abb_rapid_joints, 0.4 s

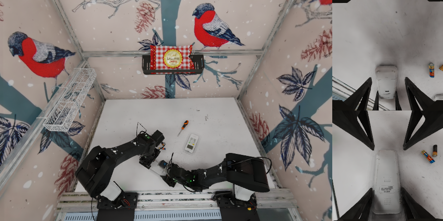R joints 76 101 33 26 14 11, 137 63 15, 42 63 -65, 84 -54 2, 57. L joints -40 89 52 -52 1 -98, 193 142 43, 1 -2 -100, 84 -54 2, 68. Camera -117 55 875, 64 -1 -77, -1 -100 0
T_ROB_R: MoveAbsJ [75.7,100.9,32.6,25.7,14.4,11.1], vmax, fine, tool0;
T_ROB_R: g_MoveTo 57.5;
T_ROB_L: MoveAbsJ [-40.1,89.3,52.4,-52.0,0.7,-97.6], vmax, fine, tool0;
T_ROB_L: g_MoveTo 68.0;

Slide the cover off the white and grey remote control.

T_ROB_R: MoveAbsJ [75.6,100.9,32.5,26.1,14.0,11.3], vmax, fine, tool0;
T_ROB_R: g_MoveTo 70.6;
T_ROB_L: MoveAbsJ [-40.0,89.1,52.2,-52.8,0.8,-97.1], vmax, fine, tool0;
T_ROB_L: g_MoveTo 67.7;
